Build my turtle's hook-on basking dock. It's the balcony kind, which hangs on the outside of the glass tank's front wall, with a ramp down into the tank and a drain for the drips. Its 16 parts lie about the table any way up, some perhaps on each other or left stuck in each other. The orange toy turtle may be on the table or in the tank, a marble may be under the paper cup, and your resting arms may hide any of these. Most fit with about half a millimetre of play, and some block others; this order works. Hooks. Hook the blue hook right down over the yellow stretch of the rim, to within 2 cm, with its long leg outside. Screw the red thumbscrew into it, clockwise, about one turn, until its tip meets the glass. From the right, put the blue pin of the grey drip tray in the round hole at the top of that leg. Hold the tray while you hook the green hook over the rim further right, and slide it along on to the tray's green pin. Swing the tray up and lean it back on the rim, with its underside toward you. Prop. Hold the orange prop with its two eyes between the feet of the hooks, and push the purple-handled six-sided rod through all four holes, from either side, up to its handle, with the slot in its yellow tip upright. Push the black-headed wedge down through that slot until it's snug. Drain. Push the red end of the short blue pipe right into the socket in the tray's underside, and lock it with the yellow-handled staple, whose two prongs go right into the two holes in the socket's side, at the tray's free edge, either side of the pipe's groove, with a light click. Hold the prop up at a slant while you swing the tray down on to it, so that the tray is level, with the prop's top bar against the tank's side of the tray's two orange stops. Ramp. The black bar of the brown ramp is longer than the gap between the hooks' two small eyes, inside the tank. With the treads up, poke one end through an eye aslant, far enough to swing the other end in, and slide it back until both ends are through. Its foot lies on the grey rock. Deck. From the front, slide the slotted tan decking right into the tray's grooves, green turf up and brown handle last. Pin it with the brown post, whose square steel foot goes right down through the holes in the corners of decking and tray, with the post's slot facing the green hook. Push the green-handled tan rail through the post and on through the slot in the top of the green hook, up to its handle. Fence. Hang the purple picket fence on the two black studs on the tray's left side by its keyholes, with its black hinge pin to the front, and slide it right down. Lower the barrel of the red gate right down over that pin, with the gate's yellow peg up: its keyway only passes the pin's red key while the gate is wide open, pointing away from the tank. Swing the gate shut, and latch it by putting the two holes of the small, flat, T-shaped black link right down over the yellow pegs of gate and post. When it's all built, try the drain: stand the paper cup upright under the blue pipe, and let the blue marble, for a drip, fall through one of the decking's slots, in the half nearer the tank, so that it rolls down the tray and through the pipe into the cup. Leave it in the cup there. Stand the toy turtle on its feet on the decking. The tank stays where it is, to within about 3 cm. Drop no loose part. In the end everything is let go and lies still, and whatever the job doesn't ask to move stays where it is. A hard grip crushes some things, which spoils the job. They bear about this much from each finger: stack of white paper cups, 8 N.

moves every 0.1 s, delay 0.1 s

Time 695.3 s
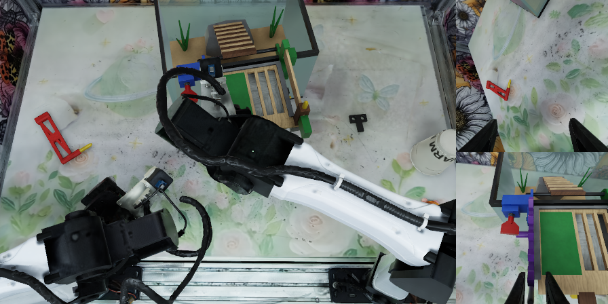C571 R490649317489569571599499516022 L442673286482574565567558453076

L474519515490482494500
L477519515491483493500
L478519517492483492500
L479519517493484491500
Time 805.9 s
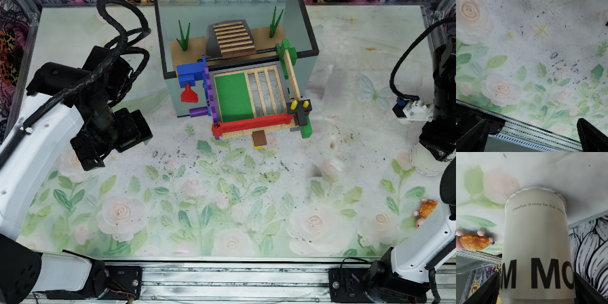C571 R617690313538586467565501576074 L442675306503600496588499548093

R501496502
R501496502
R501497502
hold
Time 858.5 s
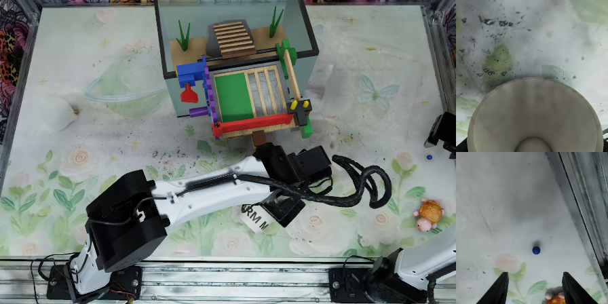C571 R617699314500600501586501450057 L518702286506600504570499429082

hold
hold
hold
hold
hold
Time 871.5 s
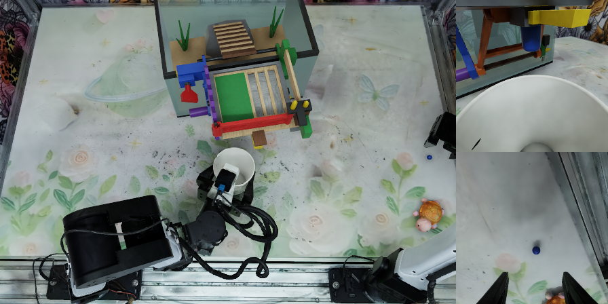C571 R617699314500600501586501450057 L500696305541516590591504458078

L502492502501499496516
L502492502501499496516
L502492502501499496509
L501494501501499497500
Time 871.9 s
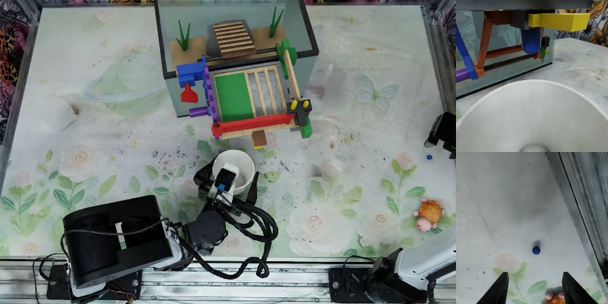C571 R617699314500600501586501450057 L501695305541515590591502458093

L500496501
L499497501
L496499495499499500500
L494501488498499501500
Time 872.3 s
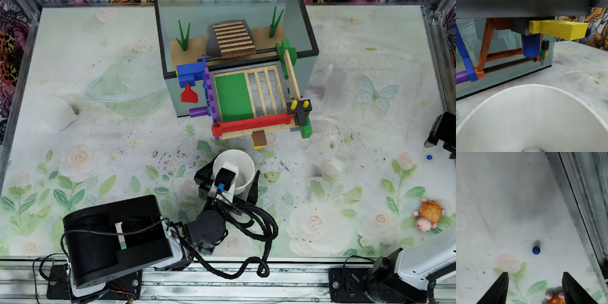C571 R617699314500600501586501450057 L501694305541514590591501459093

L491503483497500502500
L488508480495500504500
L486513482494499506500
L486515482493499506500
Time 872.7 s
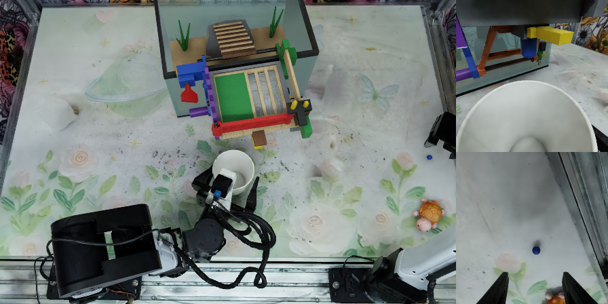C571 R617699314500600501586501450057 L500692300542515589591498458093

L485519483493498507500
L485522485493498508500
L486522488493498508500
L487521490494498508500
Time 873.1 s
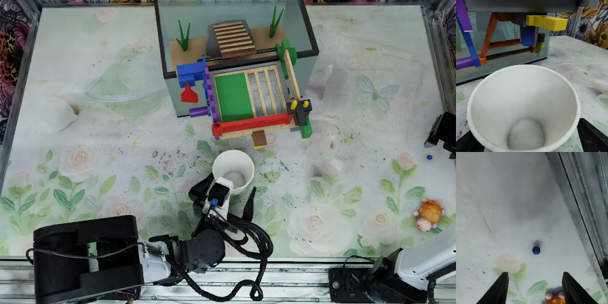C571 R617699314500600501586501450057 L498695295542521588591497458093

L487518491495499507500
L488518492495499507500
L488517493495499507500
L489516493496499506500
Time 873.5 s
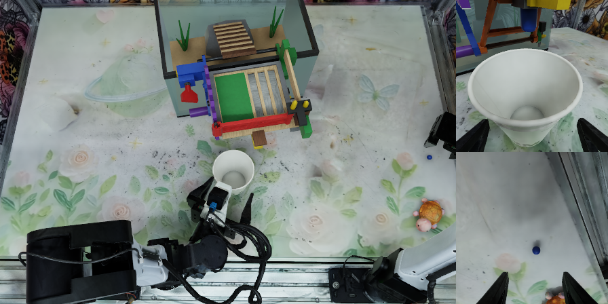C571 R617699314500600501586501450057 L497698293541526587591497458093

L489514493497499506500
L490512495498499506500
L490510497498499506500
L491508499499499505500
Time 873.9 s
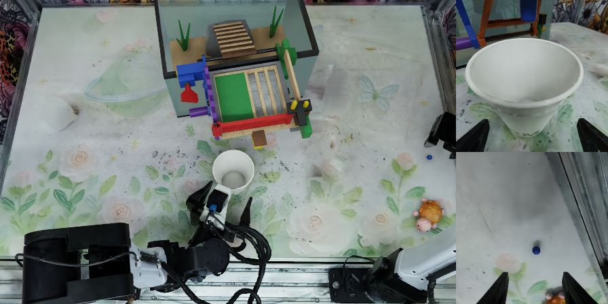C571 R617699314500600501586501450057 L496699291540529587591497458093

L491507499499499505500
L492507499500499505500
L492507499500499505500
L493506499500499504500
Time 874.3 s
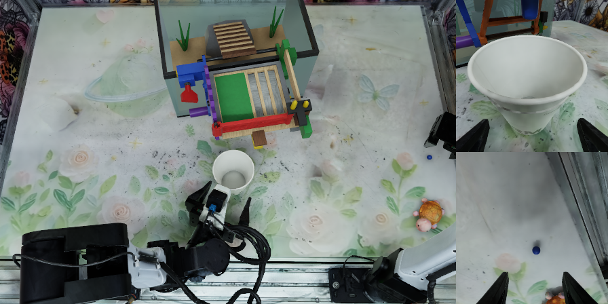C571 R617699314500600501586501450057 L495700291539530587591499459093

L495504499
L497502500
hold
hold
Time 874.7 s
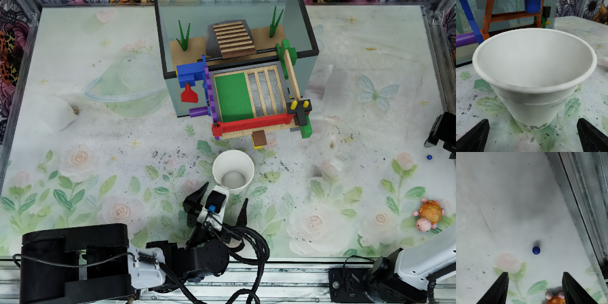C571 R617699314500600501586501450057 L494701291538531587591501459093

hold
hold
L500505499499501500461
L499510498497501501461
L499514496496502501460
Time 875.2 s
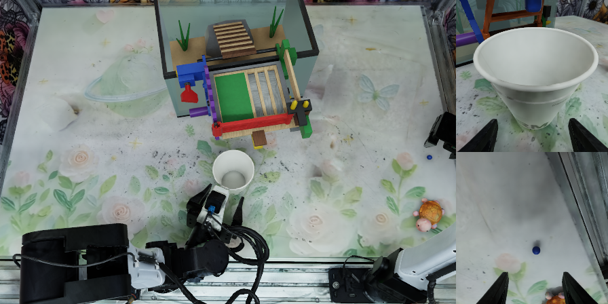C571 R617699314500600501586501450057 L493702291538531587591501460055

L500518495495503502472
L500521495495503503482
L501522495494504502500
L503518498495504501500
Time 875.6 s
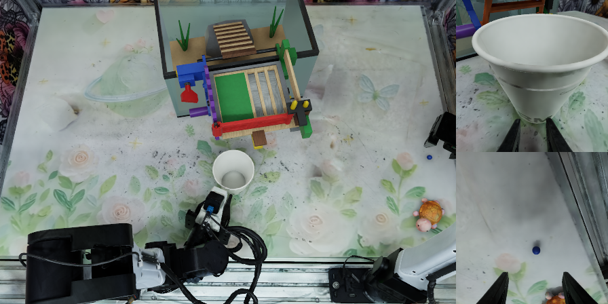C571 R617699314500600501586501450057 L492705290538534586591502459028

L505513501496503500500
L507508503497503499500
L508506505498502499500
L509504505
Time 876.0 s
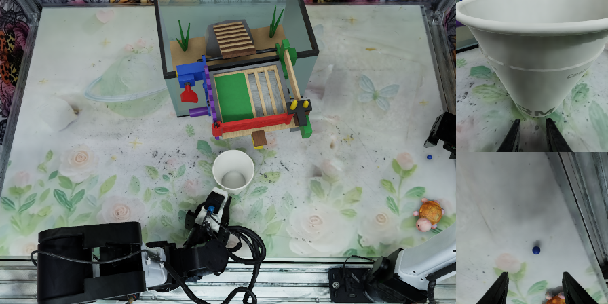C571 R617699314500600501586501450057 L492708291538537585591502458028

L510503505
L510502506
L510502506
L509502504
